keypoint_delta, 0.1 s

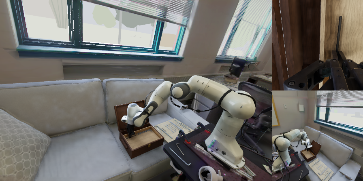R 87 922 918, 7 100 -4, 48 -7 -87, 4. Camera 991, 7 43 90, 99 -16 0

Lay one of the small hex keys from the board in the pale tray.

R500500500503500497498500505
